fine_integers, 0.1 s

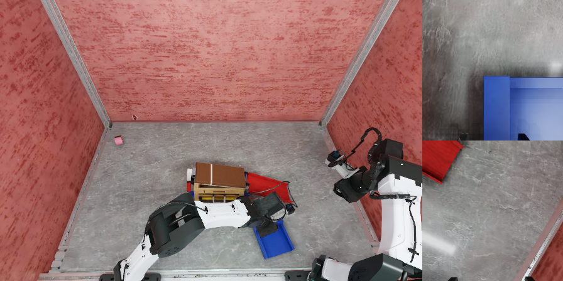R 242 -392 222, 35 0 -94, 51 -84 19, 48. L 191 -185 31, 13 -50 -85, -97 -25 0, 34. Camera -101 51 885, 63 -2 -77, -1 -100 1
24159,-39240,22230,28773,8478,5154,4789,19136,-18492,3149,21715,-16732,6076,3404

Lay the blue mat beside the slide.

24157,-39230,22258,28771,8477,5164,4754,18695,-17070,4907,21840,-16856,5815,3514
